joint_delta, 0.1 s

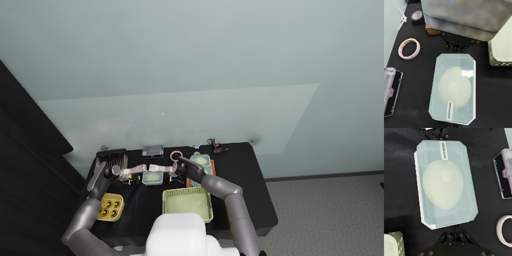R joints 76 -2 -97 -48 43 31 28, 552 148 100, 29 48 -82, 96 -16 25, 0. L joints -55 52 61 -68 -13 6 -62, 549 298 101, 28 -49 -82, -96 -17 -23, 0. Camera -86 -53 1283, 67 0 -75, -4 -100 -3

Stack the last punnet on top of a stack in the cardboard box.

R555546546418500556530500 L445517484440488564455500
